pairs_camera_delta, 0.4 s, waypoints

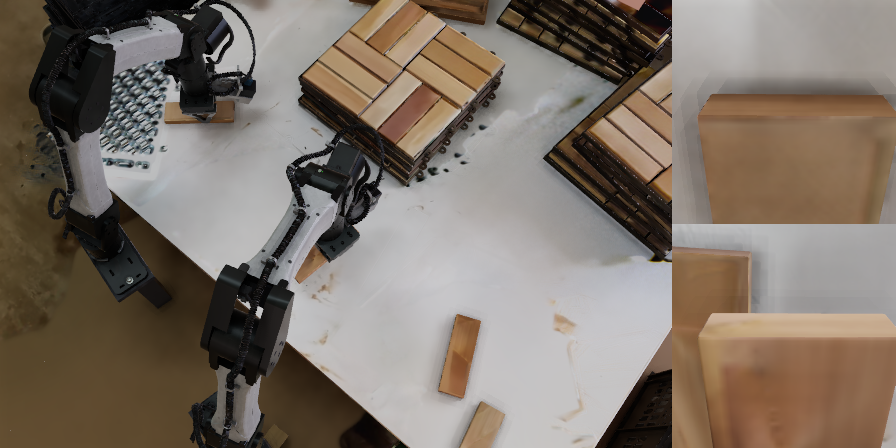R -15 35 1119, 1 36 93, 66 70 -28, 44. L -273 -241 1286, 0 37 93, 4 93 -37, 46. Camera 1125, 0 -37 -93

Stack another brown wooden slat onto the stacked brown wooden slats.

R: position x=-23 y=-23 z=+19 rotation rx=-0.6 ry=+0.7 rz=+3.3 grip=-13 | L: position x=+5 y=-4 z=-37 rotation rx=-0.2 ry=-1.0 rz=-2.3 grip=-13
